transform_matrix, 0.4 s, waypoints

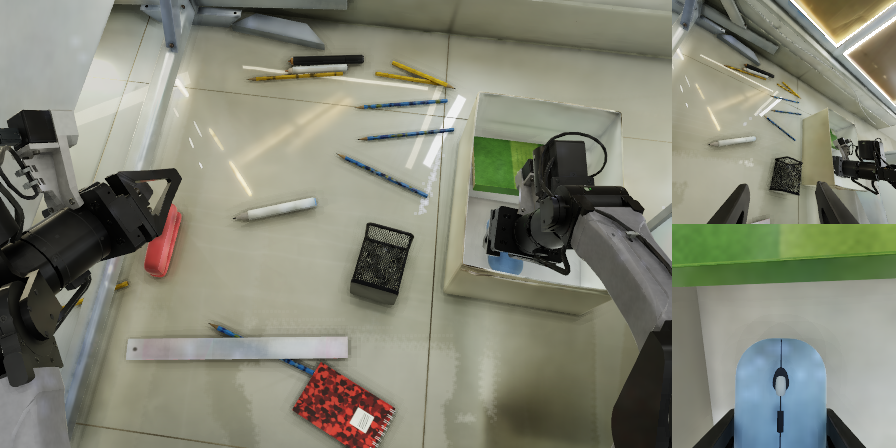R 401 -187 49, 18 11 -98, -11 -99 -13, 57. L 335 266 345, 78 -40 -48, -1 -78 63, 50. Camera 105 64 845, 37 2 -93, 6 -100 0
right matrix: 0.978 -0.107 0.179 0.401 -0.129 -0.985 0.111 -0.187 0.164 -0.132 -0.978 0.049; gripper: 0.057
left matrix: 0.624 -0.007 0.781 0.335 0.488 -0.777 -0.397 0.266 0.610 0.630 -0.482 0.345; gripper: 0.050

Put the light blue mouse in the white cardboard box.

right matrix: 0.976 -0.106 0.191 0.407 -0.133 -0.982 0.137 -0.182 0.173 -0.159 -0.972 0.043; gripper: 0.016
left matrix: 0.623 -0.009 0.782 0.335 0.487 -0.778 -0.397 0.266 0.612 0.629 -0.480 0.345
